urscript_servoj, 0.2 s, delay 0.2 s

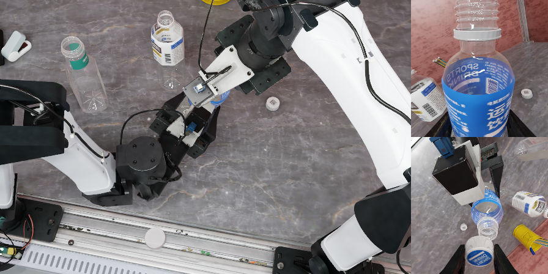R joints 41 89 101 -84 -7 -98, 227 -81 263, 16 29 -94, 61 72 33, 29. L joints -72 108 30 80 -55 22, 241 -25 141, 95 -32 1, -30 -88 -38, 57. Camera -171 -105 847, 44 8 -90, 18 -98 1
servoj([0.7119, 1.5487, 1.7572, -1.4617, -0.1266, -1.7120]) # right
rq_move(174) # right
servoj([-1.2652, 1.8932, 0.5303, 1.3986, -0.9586, 0.3901]) # left
rq_move(94) # left

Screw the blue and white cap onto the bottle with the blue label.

servoj([0.7089, 1.5420, 1.7577, -1.4383, -0.1622, -1.7379]) # right
rq_move(191) # right
servoj([-1.2671, 1.9019, 0.5201, 1.3835, -0.9646, 0.3925]) # left
rq_move(131) # left
